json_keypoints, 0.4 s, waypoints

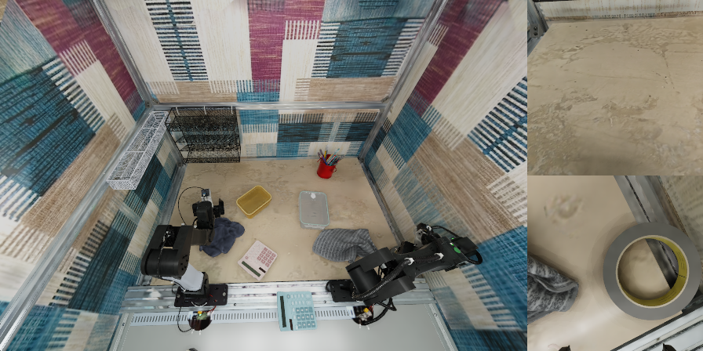R 101 -494 127, 32 -19 -93, -47 -88 2, 48. L 386 321 86, 89 17 -41, 13 -98 -11, 95. Camera -113 56 901, 63 -1 -78, -2 -100 -1
{"right": {"points": [63.4, -470.8, 238.9, 117.4, -463.4, 126.7, 85.4, -523.7, 128.1]}, "left": {"points": [279.1, 301.3, 135.4, 394.1, 264.7, 79.2, 378.8, 378.3, 92.2]}}

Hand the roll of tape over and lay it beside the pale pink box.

{"right": {"points": [58.2, -472.3, 231.8, 116.2, -463.2, 121.8, 84.5, -523.4, 121.1]}}
